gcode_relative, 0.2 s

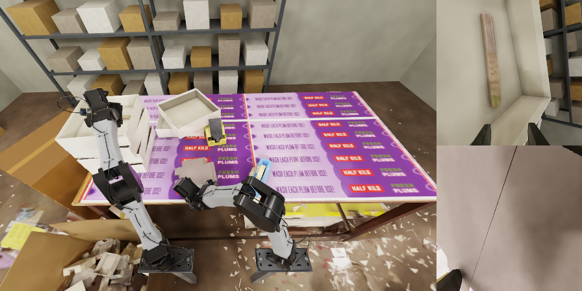R 273 168 48, 53 36 -77, -62 -45 -64, 92. L 531 479 331, 79 29 -54, 59 -13 80, 35. Camera -125 6 860, 65 2 -76, 0 -100 -2

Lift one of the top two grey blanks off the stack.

T1 G91 G1 X-0.3 Y-4.3 Z10.8
T2 G91 G1 X-20.2 Y-19.0 Z10.1 A-0.3 B-1.2 C-4.1 S36.0
